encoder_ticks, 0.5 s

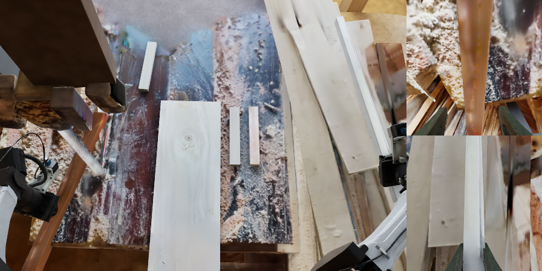R joints -48 123 116 -55 -28 -52, 411 -559 183, 63 0 -78, 16 -98 13, 21. L joints 19 97 69 -62 -1 34, 280 331 84, -1 1 -100, -26 -97 -1, 60. Camera 91 -101 1076, 38 1 -92, 3 -100 0
1507,3446,3369,1427,1732,1459,21,2267,3153,2838,1339,2039,2437,60

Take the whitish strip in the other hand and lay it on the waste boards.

1512,3469,3356,1465,1752,1484,0,2273,3178,2822,1367,2046,2445,60
